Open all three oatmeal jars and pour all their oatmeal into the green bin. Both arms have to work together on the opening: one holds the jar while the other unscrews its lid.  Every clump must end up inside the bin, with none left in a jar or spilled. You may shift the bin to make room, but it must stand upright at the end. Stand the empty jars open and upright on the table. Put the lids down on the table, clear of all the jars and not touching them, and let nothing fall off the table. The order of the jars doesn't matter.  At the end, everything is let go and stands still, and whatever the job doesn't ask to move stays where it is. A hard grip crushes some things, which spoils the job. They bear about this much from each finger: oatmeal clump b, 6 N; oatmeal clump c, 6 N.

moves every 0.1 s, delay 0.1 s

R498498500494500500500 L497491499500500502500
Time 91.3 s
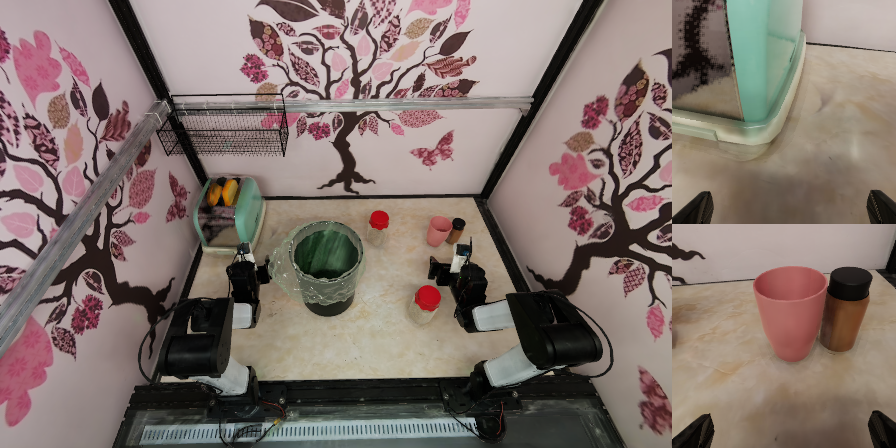C549 R590698382503532595600504496091 L432698383483536592598499519091

R496496501489499501500 L494481499499500503500
R494490499483500501500 L492466497500499506500
R491489496478500502500 L491453498501499508500
R492502491478500502500 L493462499500500507500
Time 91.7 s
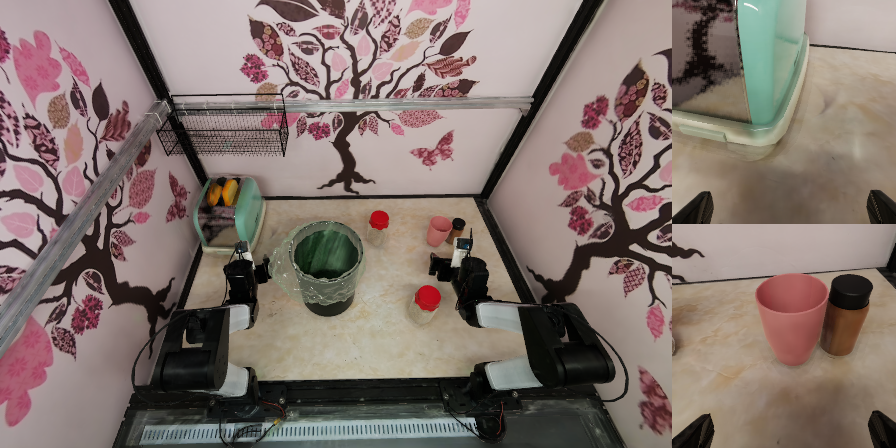C549 R590693384502537593600504496091 L431693382482536591598501519091

R493512484476501501500 L494466496498499508500
R493518480474502501500 L495469492496499509500
R492509481475502501500 L497462490497499511500
R492497483478504501500 L500453489500499512500
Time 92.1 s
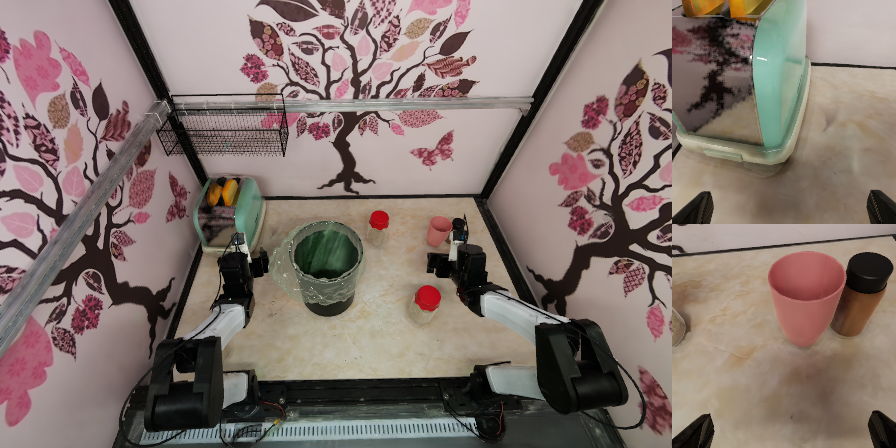C549 R586692382500555583600505496091 L429681381480534592598507519091

R494495482479505500500 L503453488500499512500
R493497479478505500500 L506456487499499513500
R498502481483504499500 L503470490498499510500
R498501478483504499500 L505470489499498510500
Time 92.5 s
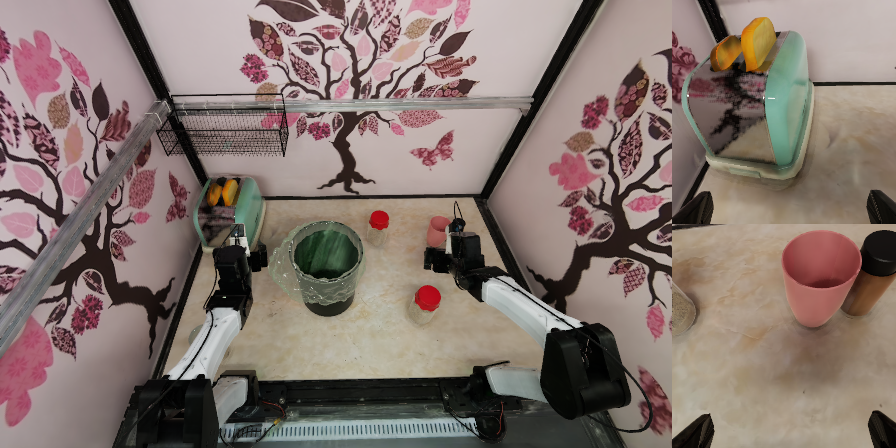C549 R582688379500568573600506494091 L431667378477529593597516519091

R498501475481504499500 L509469487499499511500
R495494475480504500500 L514458484501500512500
R497495482485504500500 L508462488502499510500
R497500477483505500500 L509465486502499510500
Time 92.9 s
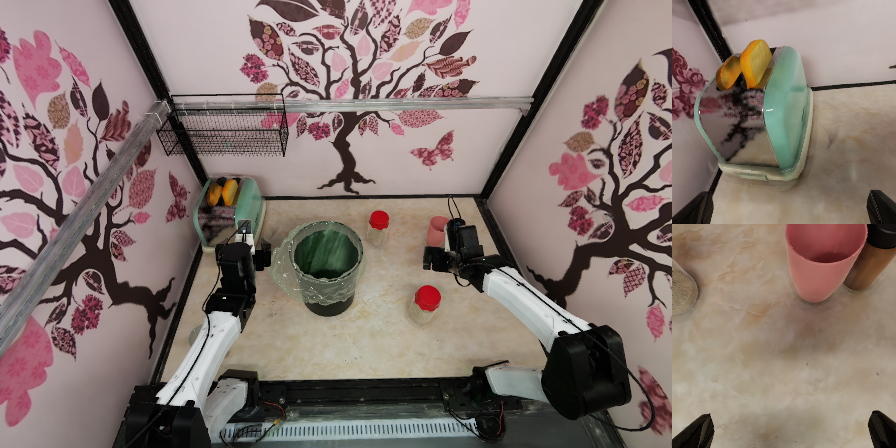C549 R580685375501577563599506491091 L436658375476527593595524517091

R495503471480505500500 L513470484500499511500
R492498470480504501500 L519466482500501511500
R489492465478505502500 L520462479502501512500
R487492458474507503500 L519464477502501512500
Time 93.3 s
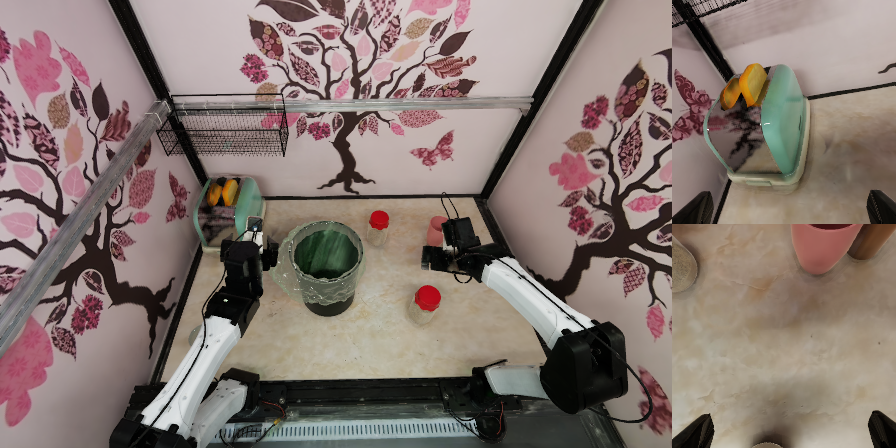C549 R578683369501586552599506488091 L443650371478525594594533514091

R484493452471508504500 L521473474500503513500
R484494448469509504500 L522477473498504513500
R485494445469510503500 L522480472497505514500
R486492444469511503500 L523483472497506515500
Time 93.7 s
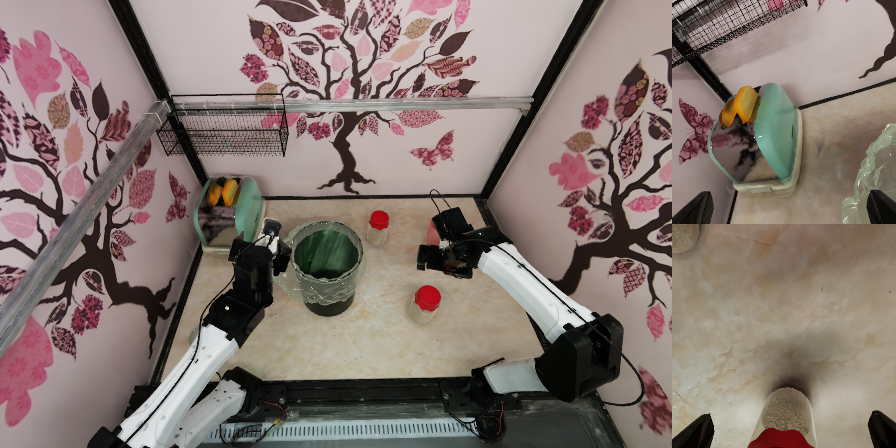C549 R571678360499595533598508481091 L454643364484522596590543505091

R488492448472511501500 L522486472497508516500
R491492453474511500500 L522488473497509518500
R497496464481508499500 L523486475498510519500
R501499474486506499500 L525484476498511520500
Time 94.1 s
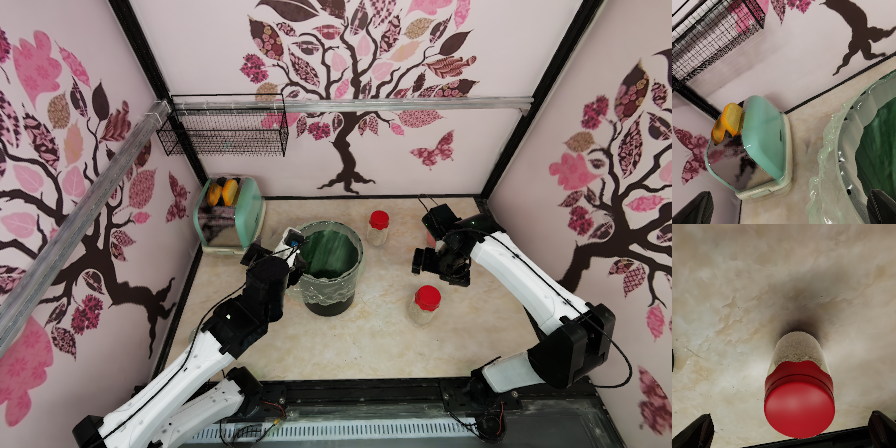C549 R566675350497599513596507472091 L465641356494524597583556491091

R504500481490503498500 L526482480499511521500
R503500486493502498500 L526481483500511522500
R503500490494501498500 L527480488501510522500
R502500491495501498500 L527481491501509521500
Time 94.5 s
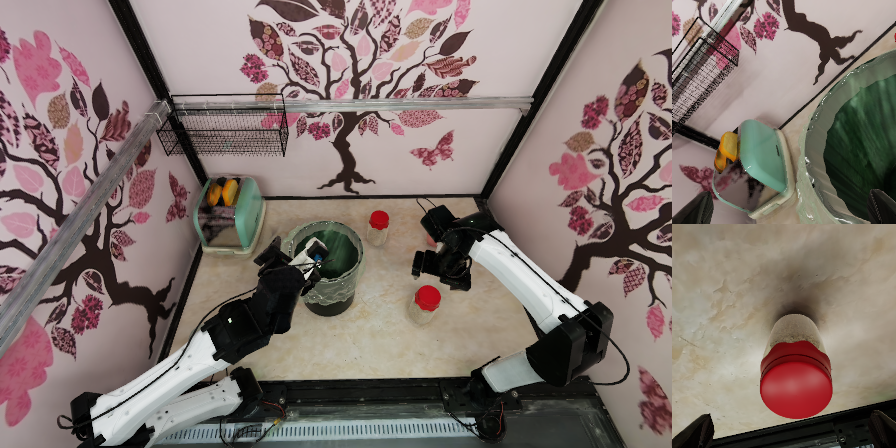C549 R566675347497600507595505468091 L477636349506524597568570478091

R502499492495501498500 L517483495502505515500
R502500492495501498500 L513484497502504513500
R502499492495500499500 L510483498503503510500
R502500492496500499500 L512480498503503509500
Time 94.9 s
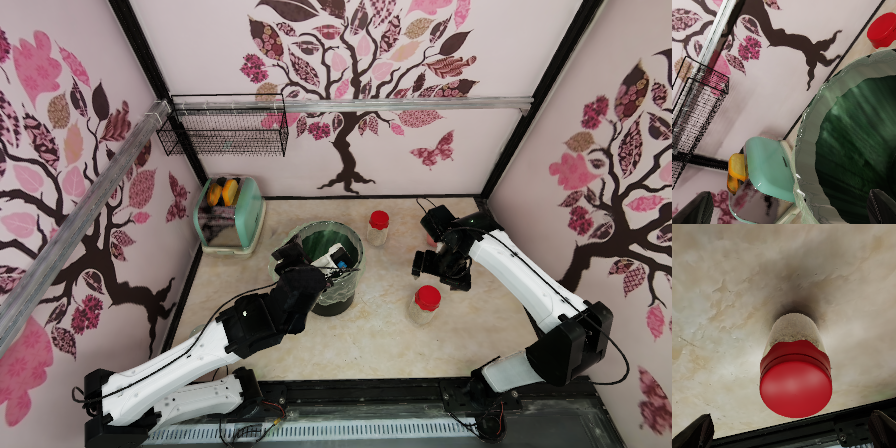C549 R566675347497600507594505467091 L485634348511526596553580472091

R502500492496500498500 L511482498503503508500
R502500492496500498500 L505486499502501506500
R502500492496500498500 L503487499502500504500
R502500492496500498500 L503487500502500503500
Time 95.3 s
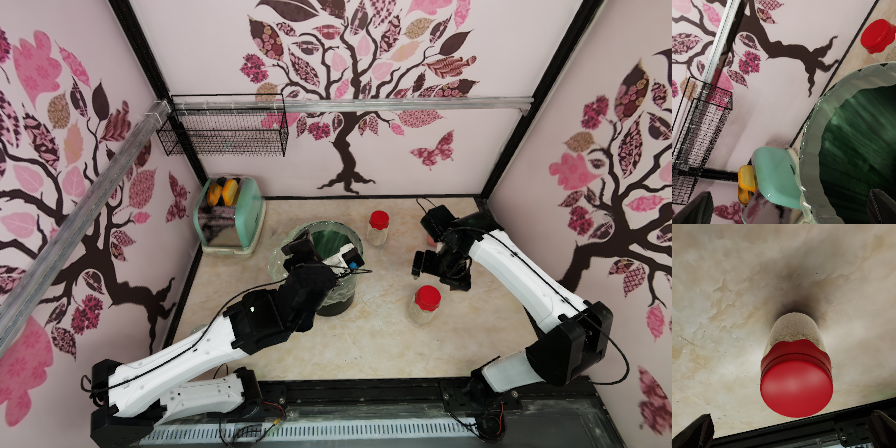C549 R566675347497600507594505467091 L490631348513526596546584471091

R503500492496500498500 L505487500502501503500
R503500492496500498500 L505487500502501503500
R502500492496500498500 L505487499502501503500
R502500492496500498500 L505487499502501503500
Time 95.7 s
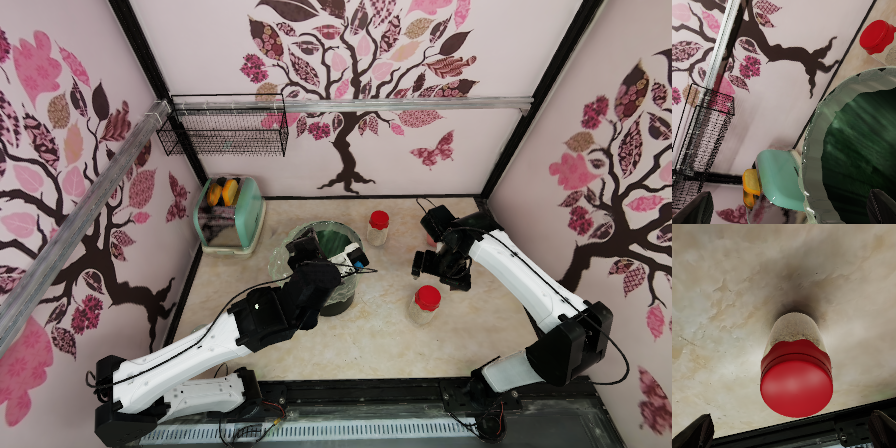C549 R566675347497600507594505467091 L492630348513526596543586471091

R502500492496500498500 L502488499
R503500492496500498500 L499489499
R502500492496500498500 L497490499
R502500493496500498500 L497491499
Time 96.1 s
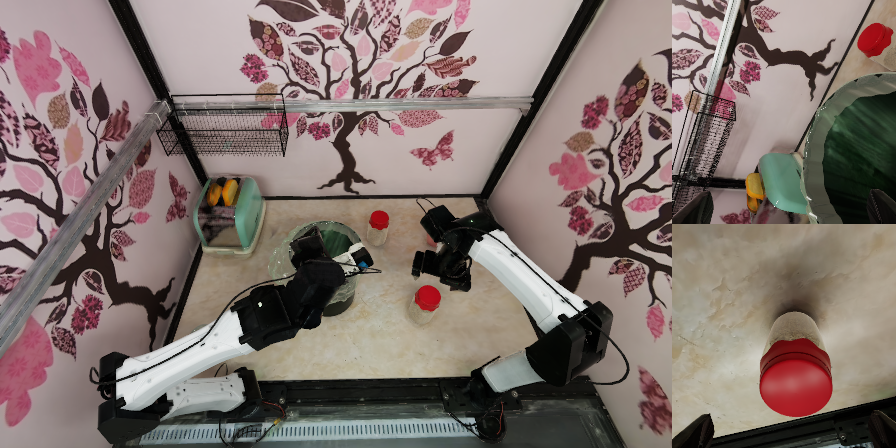C549 R566675346497600506594505467091 L494629348514526596540587471091

R502499494496500499500 L497491499
R502499494497500499500 L497491499
R502499495497500499500 L497491499
R502500495497500499500 L497491499
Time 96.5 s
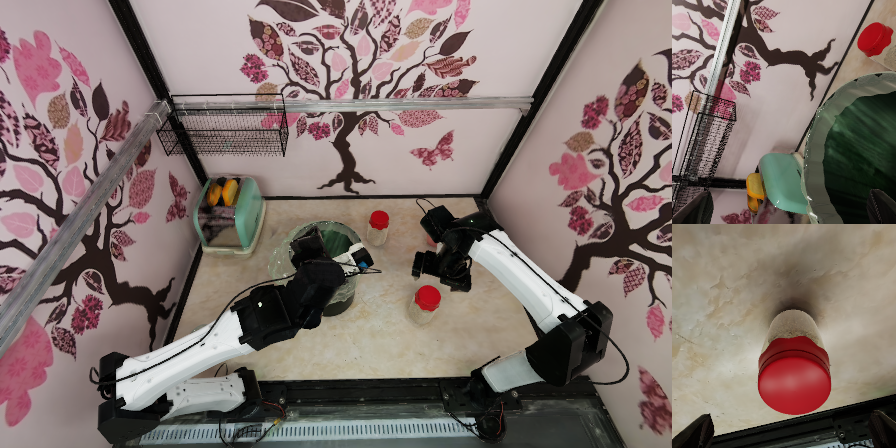C549 R566675346497600505594505467091 L494629348514526596540587471091

R502500495497500499500 L498492499
R502500495497500499500 L498494499
R502499495497500499500 L499497499
R502499495497500499500
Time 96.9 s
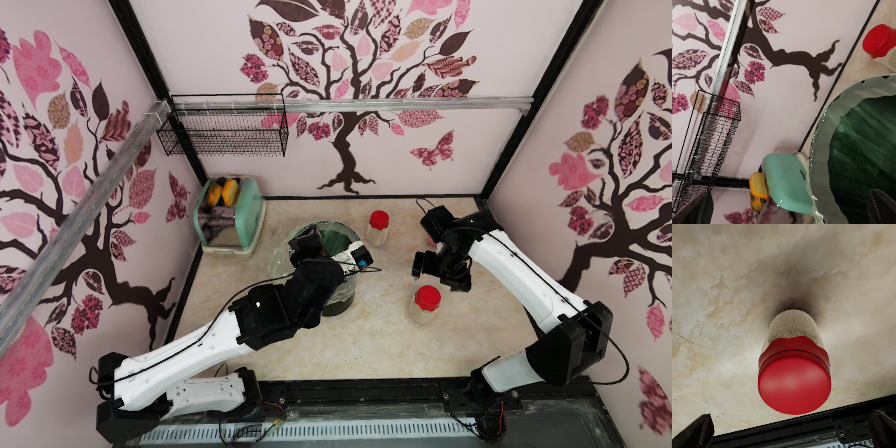C549 R566675346497600505594504467091 L493627348513525596540587472091

R502499496
R501500497
R501500497
R501500497
R501500497
R501500497
R501500497
R501499498
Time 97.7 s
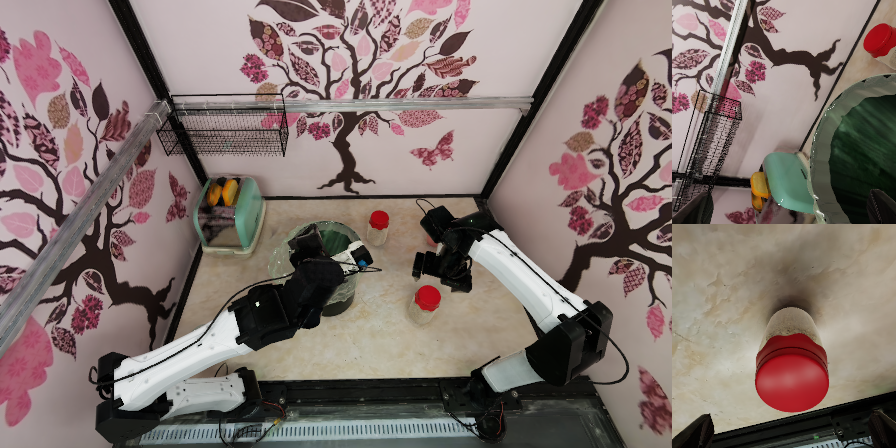C549 R566675345498600504594504467091 L493627348513525596540587472091

hold
hold
hold
hold
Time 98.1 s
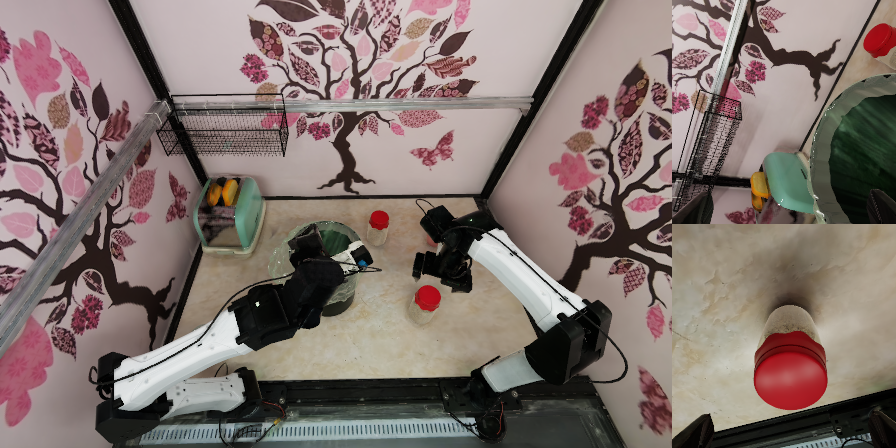C549 R566675345498600503594503467091 L493627348513525596540587472091

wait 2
R499508496
R497515493499500499500
R497523491
R496526491
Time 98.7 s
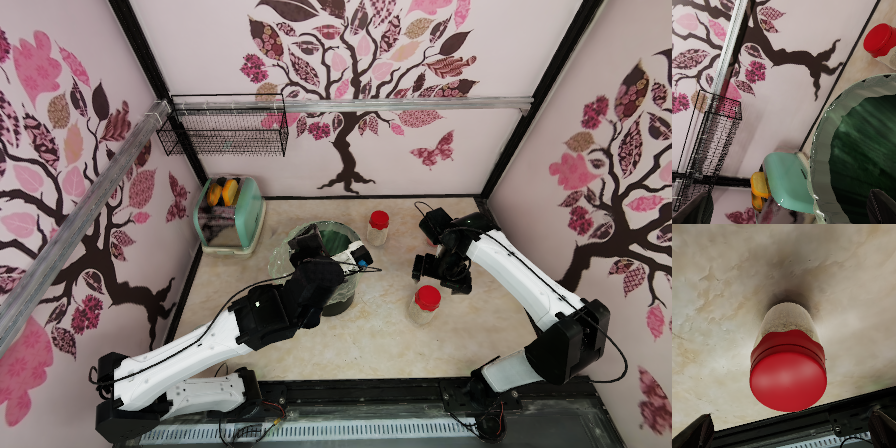C549 R566677343499600501595501468091 L493627348513525596540587472091

R497525496502500500500
R497523499503500500500
R497519503504500501500
R498516503504500501500
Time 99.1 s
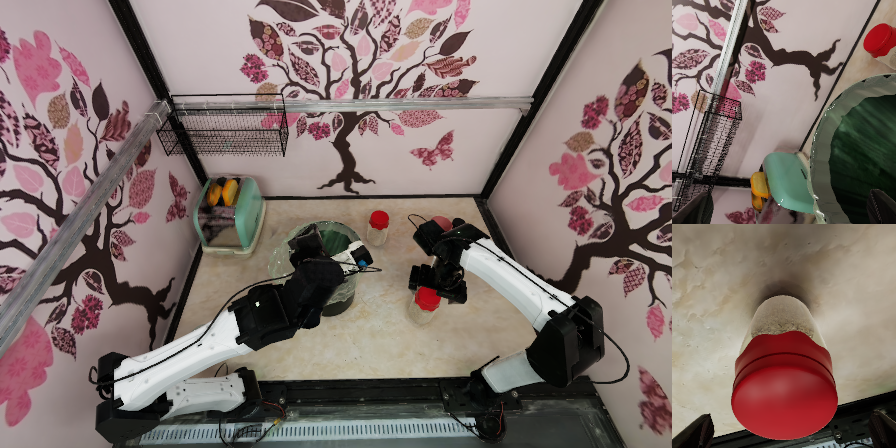C549 R566685341501600497595499468091 L493627348513525596540587472091

R499513503504500501500
R499511502504500500500
R499508502503500500460
R499504501503500500460
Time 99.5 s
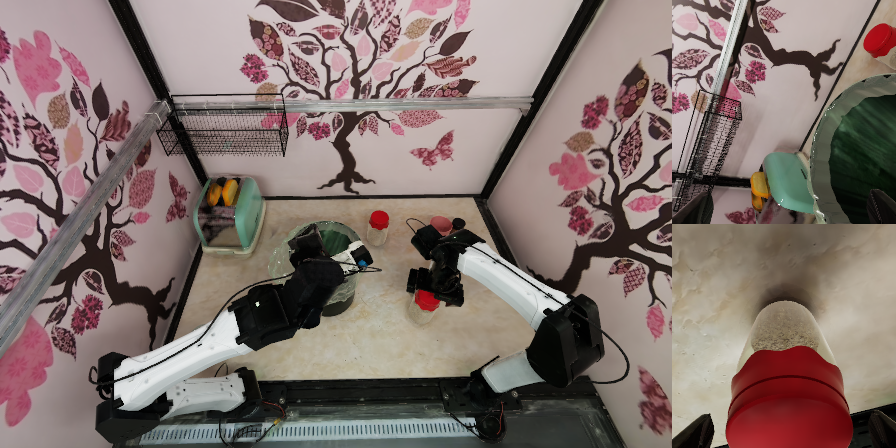C549 R565689341500600498595499468082 L493627348513525596540587472091

R500502501503501500460
R501503500503501500460
R501503500503500500460
R501502500502500500460
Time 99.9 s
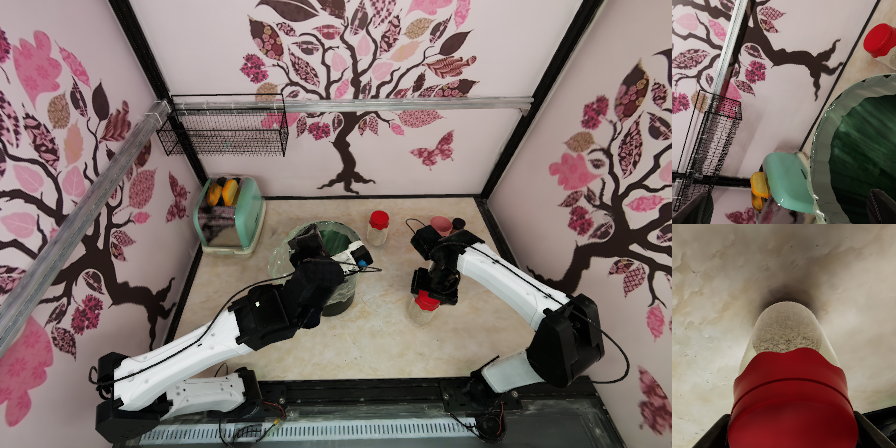C549 R565690341500600499595500468066 L493627348513525596540587472091

R501492501
R500482501501501500490
R499468504503503503490
R498459505504504506490
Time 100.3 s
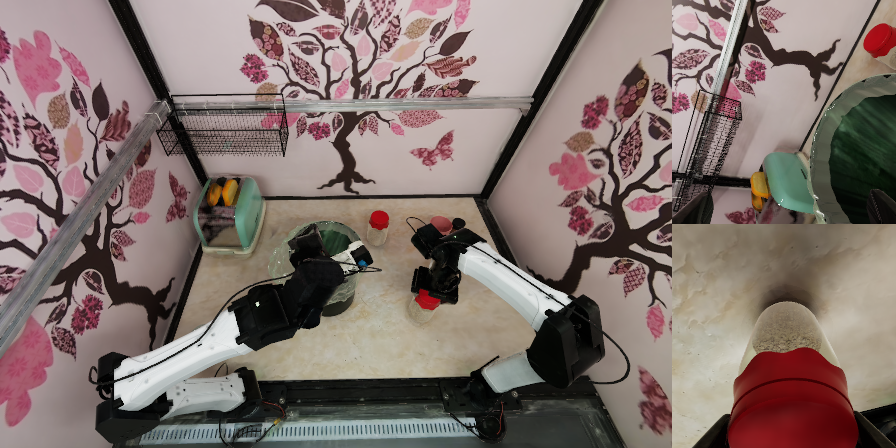C549 R564687342499600500595501468066 L493627348513525596540587472091

R498456506506507510490
R498454506508509514490
R497451507510512518490
R495448508512512521490
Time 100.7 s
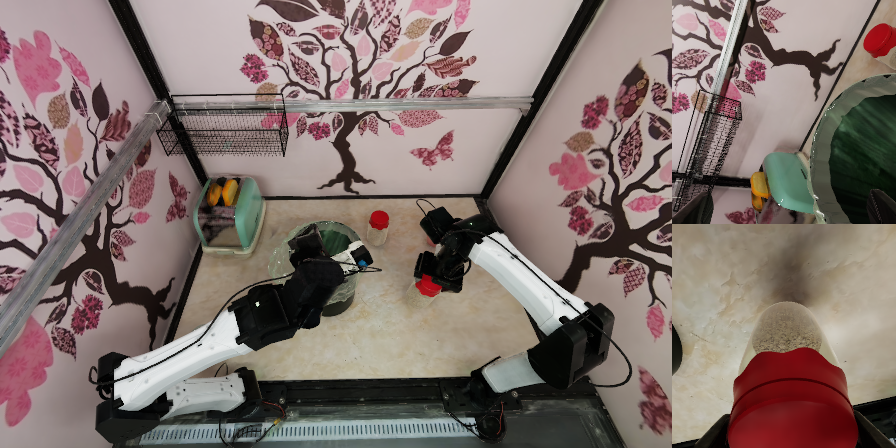C549 R563674346490599507592512462066 L493627348513525596540587472091

R492445510511513522490
R491443511511513523490
R488441511510513524490
R487441509509513524490
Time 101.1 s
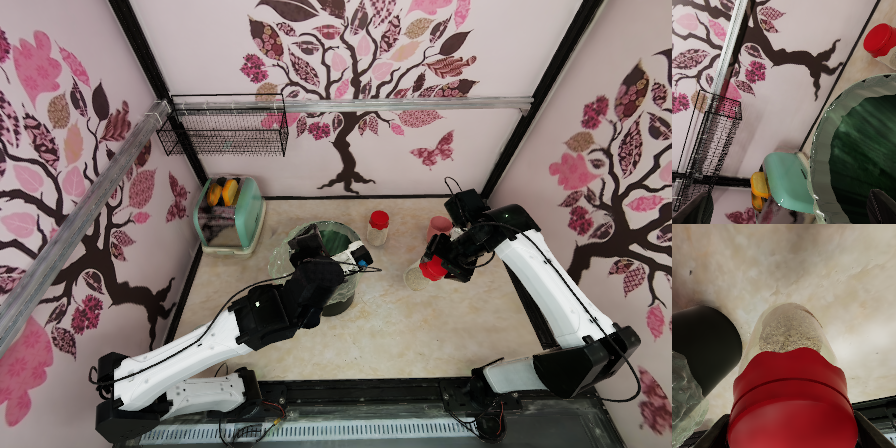C549 R563658350473594520581534452066 L493627348513525596540587472091

R485440507508512526490
R483440507508512527490
R479442507506510528490
R475443507506509529490
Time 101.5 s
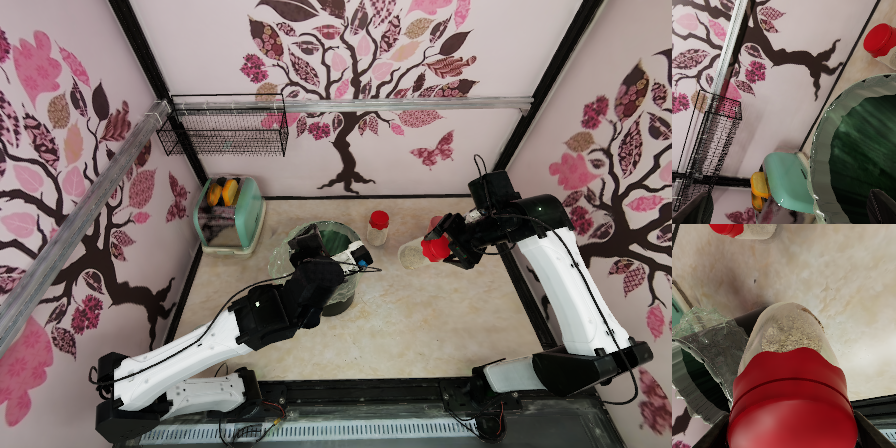C549 R560640353456584532564554445066 L493627348513525596540587472091

R468448510503506529490
R462454514501504529490
R457461519498501528490
R453466520497498527490
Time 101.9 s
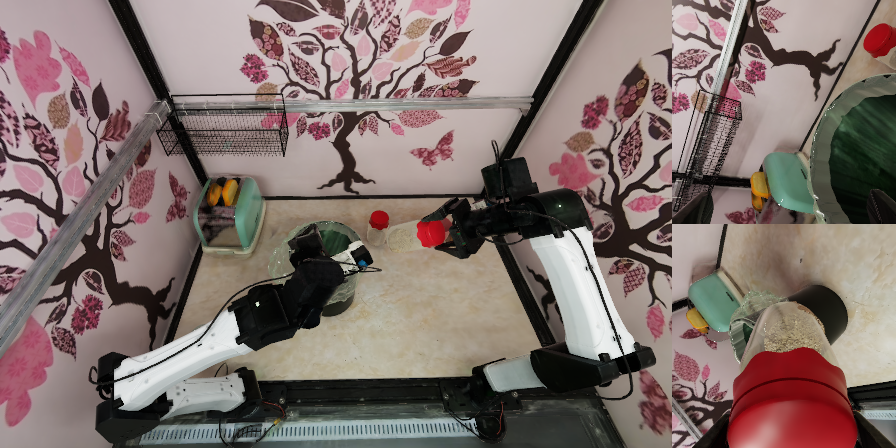C549 R553628354440571536544567440066 L493627348513525596540587472091

R450470518496496525490
R449472517495495523490
R448475514494494521490
R448478513493494520490
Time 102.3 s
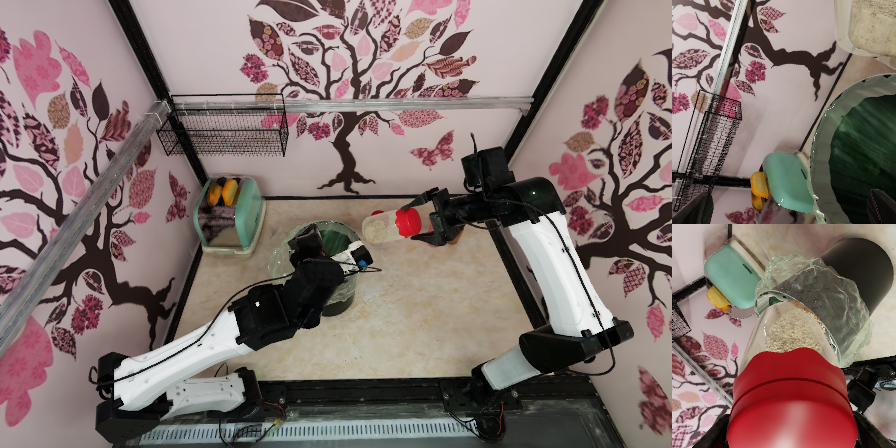C549 R539624359427562527532567433066 L493627348513525596540587472091

R449483510492494518490
R451485508492494517490
R463483506496495514490
R468484505498495513490
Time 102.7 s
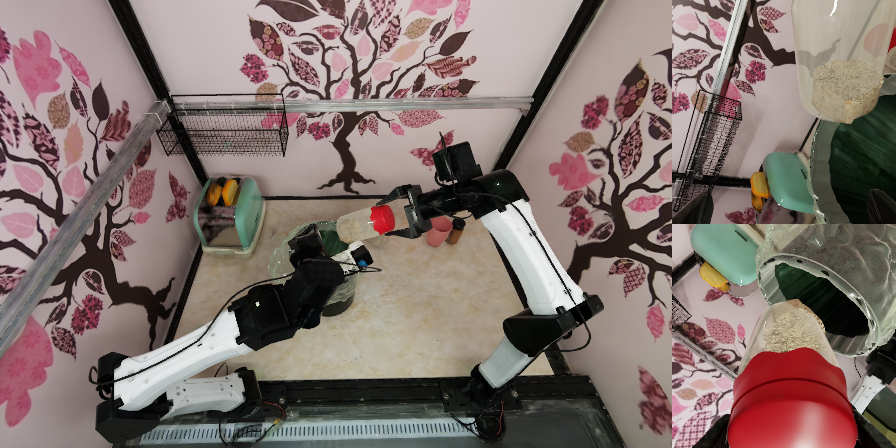C549 R525625362419556515527560424066 L493627348513525596540587472091

R471483504499495512490
R471485502499495511490
R473486502500495510490
R477487502500495509490
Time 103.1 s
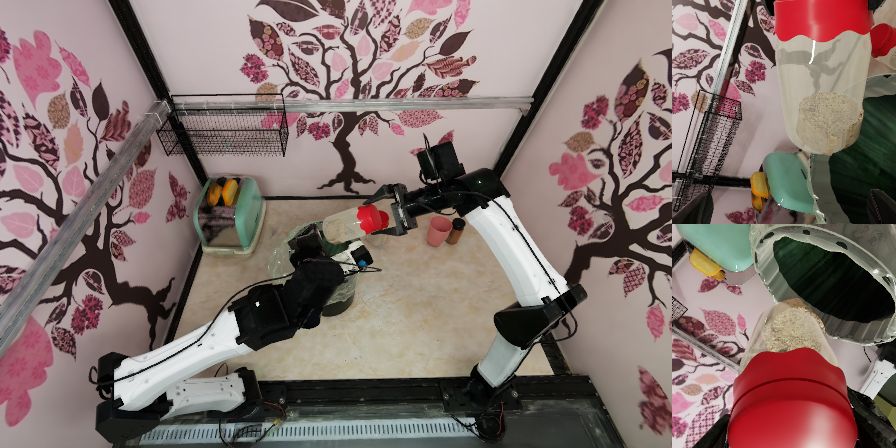C549 R518625363415553509526555420066 L493627348513525596540587472091

R481486502502496509490
R483485502502496509490
R484486500502496508490
R483489501502496507490
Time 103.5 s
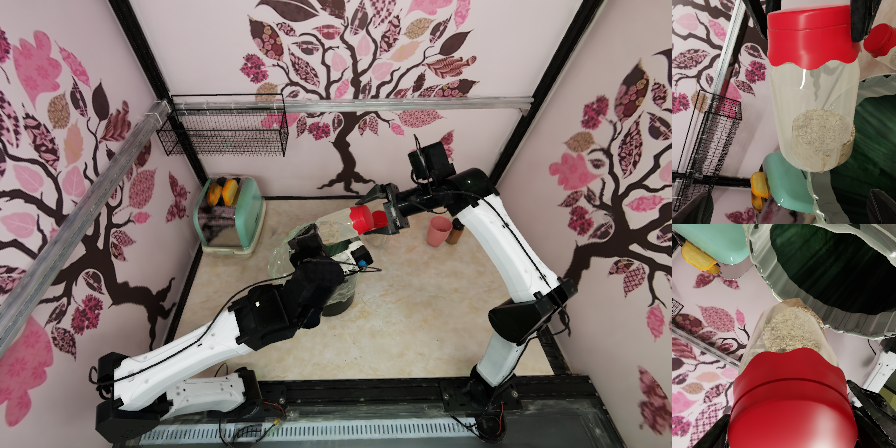C549 R514625363414551506525552419066 L493627348513525596540587472091

R483489501502496507490
R485488501503496507490
R489486501504496507490
R491484501506497507490
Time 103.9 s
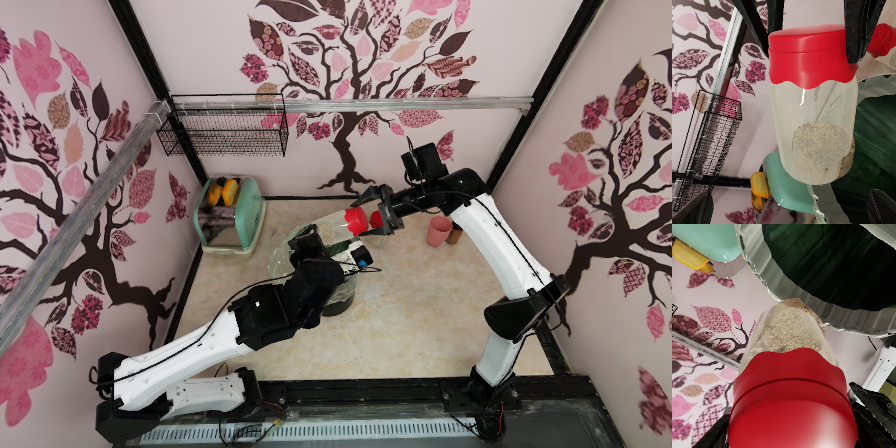C549 R511627363414550503526549417066 L493627348513525596540587472091

R492484500506497507490
R493485500506497507490
R493486500506497507490
R493486499506497506490
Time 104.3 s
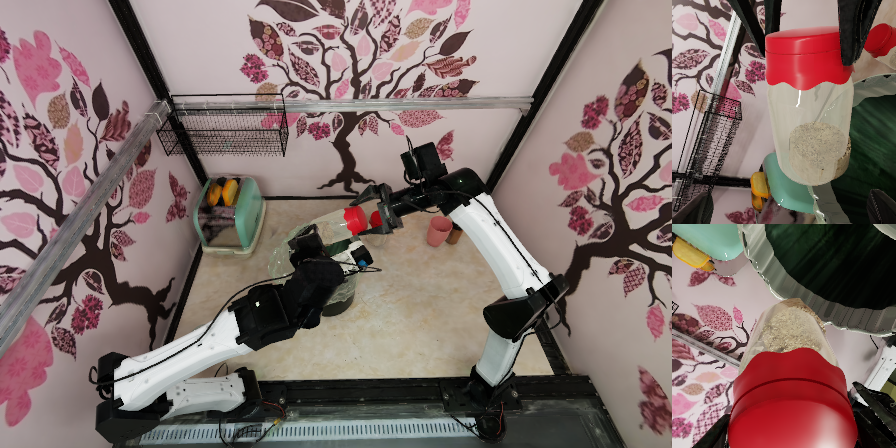C549 R511626363413550503526549417066 L493627348513525596540587472091

R494487499505497506490
R494487499505497506490
R494487499505497506490
R494487499505497506490
R494487499505497506490
R494487499505497506490
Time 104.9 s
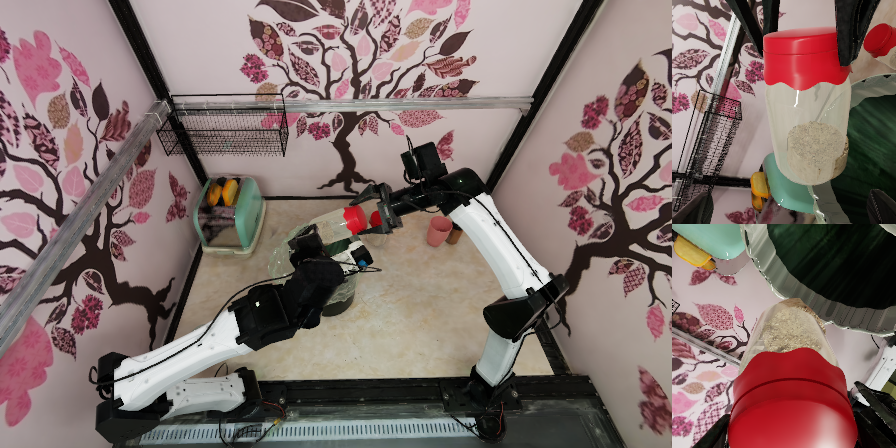C549 R511626363413549503525550417066 L493627348513525596540587472091

R495489499505497505490
R496491499504498504490
R498494499503499502490
R499496498
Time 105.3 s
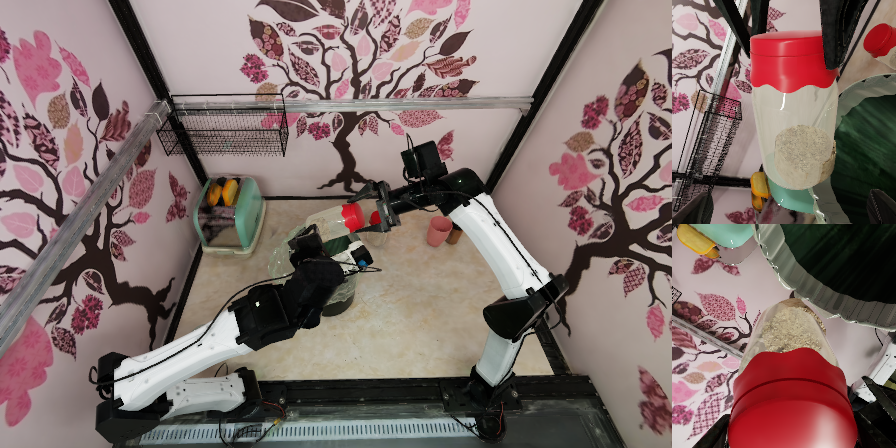C549 R509624363411546502525553419066 L493627348513525596540587472091

R500497498
R500497499
R501497499
R501497499
R501497499
R501497499
R501497499
R501497499
R501497499
R501496499
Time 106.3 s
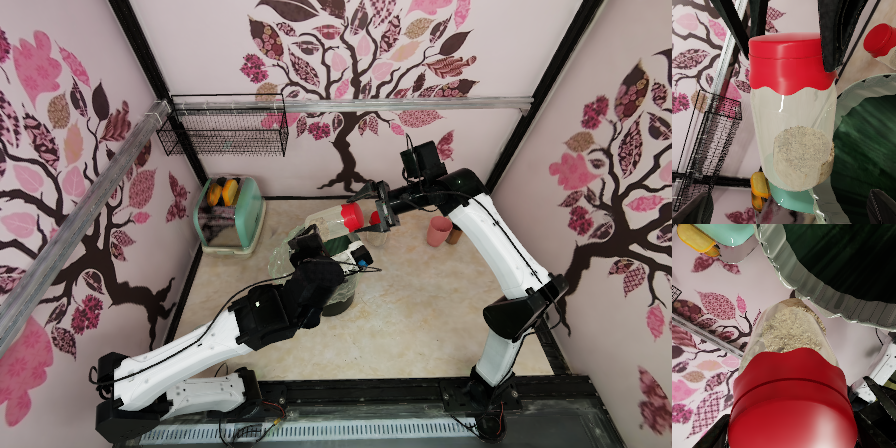C549 R509624363411546502525553419066 L493627348513525596540587472091

R501496498
R501496498
R500498499 L499505507500501499500
R500500500 L497511514501501498500
L498516521501503497500
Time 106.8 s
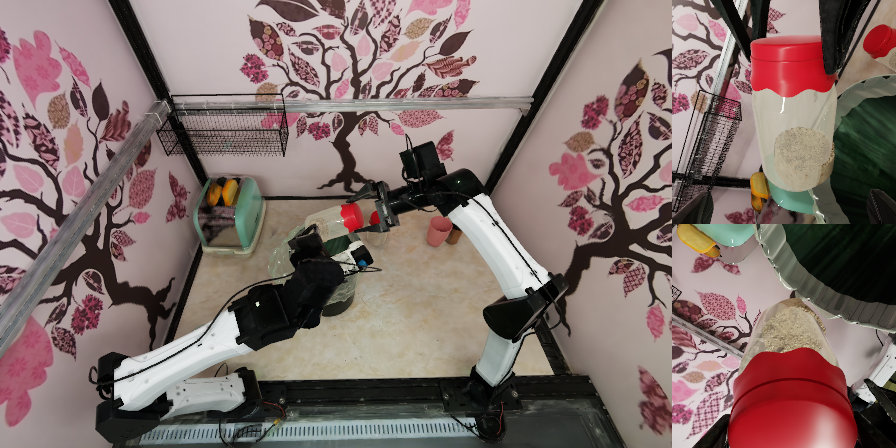C549 R509624364411546502525553419066 L493627348513524596541587472091

R501497499503499500490 L499518525501504497500
R501495499504499500490 L503513526502506496500
R501495498504498500490 L507509526502507495500
R501495498504498500490 L510508527502508496500
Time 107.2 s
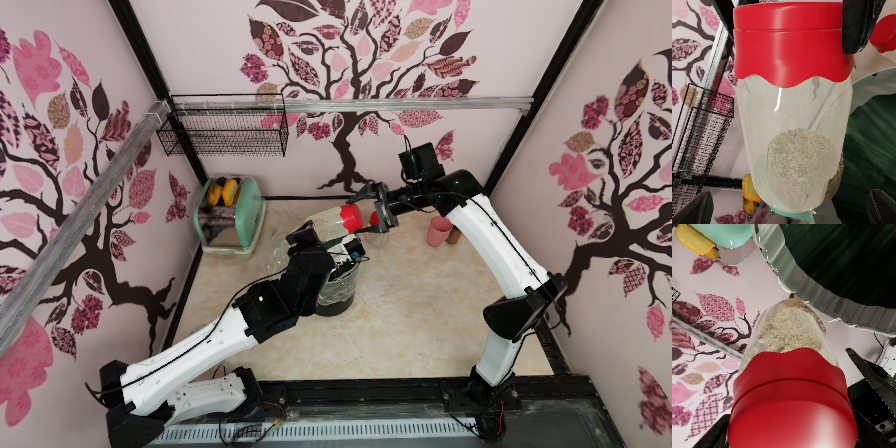C549 R509625364411546502526554420066 L490633357513525596544586472091

R501495499504499500490 L513508528502508497500
R501495498504499500490 L513509523502507498500
R501495499503499500490 L512508518501506499500
R501495499503499500490 L510506514501505499500
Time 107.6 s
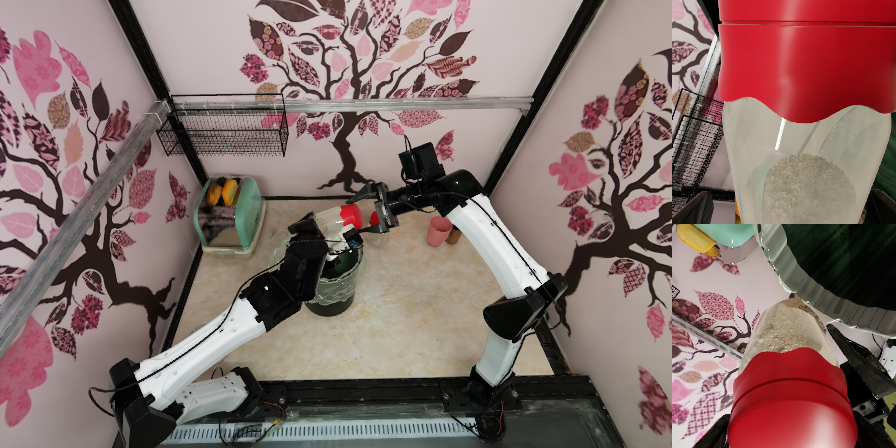C549 R509625364411546502526555421066 L492635365516523596546584472091

R501495498 L508504513501504500500
R501495498 L505503509501503500460
R501495498 L504501505502503500460
R501495498 L502499503502503500460
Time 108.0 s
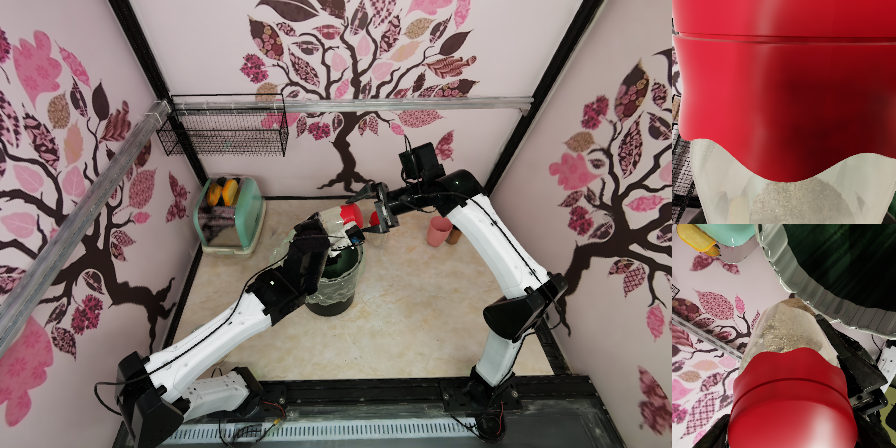C549 R509625364411546502527556421066 L493637368518524595546584471073

R501495498 L503499502502503500460
R501495498 L503499502502503500460
R501495498 L503499502
R501495498 L504497499502503500490
R501495498 L506494496502503500490
R501495498516492500490 L505494497502503500490
R501495498530485499490 L503494498
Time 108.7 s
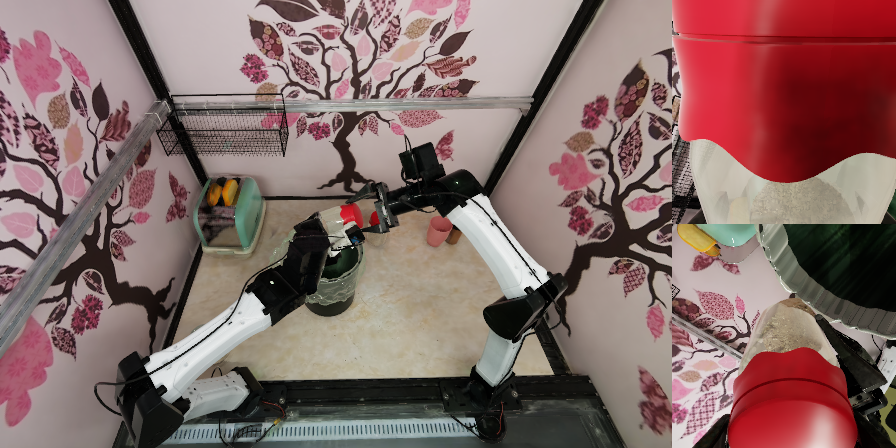C549 R509625364411546502527556422066 L493636368518524595546584471073

R501495498548477499490 L504494498
R501495499560471499490 L504494498
R501496499568467499490 L504495498
R501495499572464499490 L504495498501503500490
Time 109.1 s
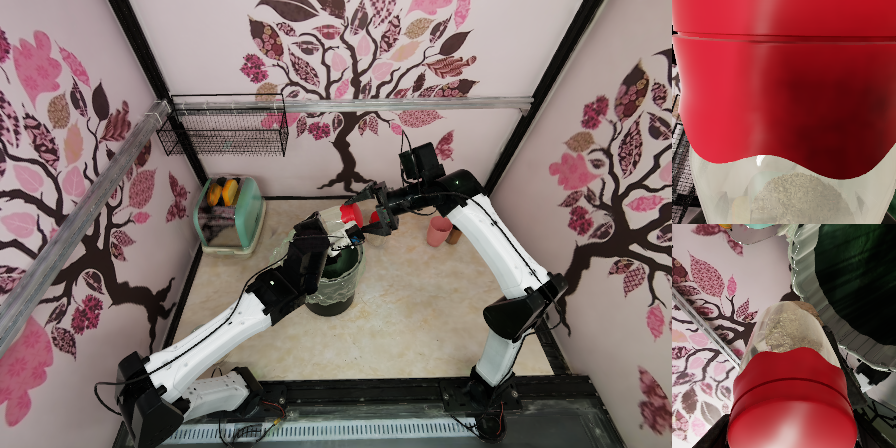C549 R509625364411546502540580456066 L493636368517523596546584472073

R502495500562470499490 L505496498501503500490
R503494500550476499490 L505497497501504500490
R505493500540481500490 L505498497500504500490
R506492499535483500490 L506498497500504501490
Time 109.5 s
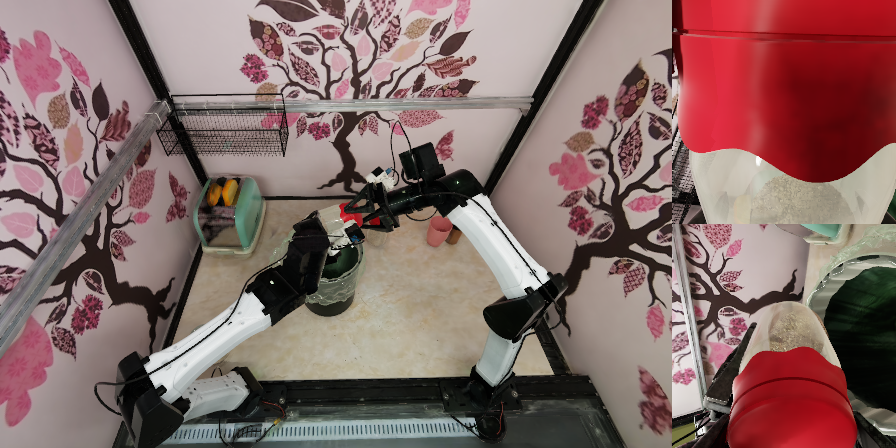C549 R509625363411546502546587515066 L493635368516522596546584473073

R507491499531485500490 L506499497500504501490
R507490498528486500490 L506499497500504501490
R508489498516492501490 L505500498500504501490
R508489498504498501490 L505500498500504501490
